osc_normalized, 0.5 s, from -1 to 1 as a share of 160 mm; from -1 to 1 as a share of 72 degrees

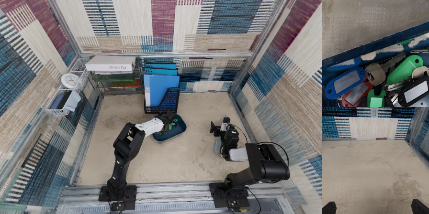R 371 -334 106, 97 -9 -24, -8 -100 4, 93. L 377 64 22, 37 9 -92, 8 -99 -7, 22. Camera -96 68 892, 62 -1 -78, -3 -100 -1

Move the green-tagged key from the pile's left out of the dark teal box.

[0.000, 0.000, 0.000, 0.000, 0.000, 0.000, -1.00, -0.014, 0.005, 0.458, -0.079, -0.093, 0.000, 1.00]
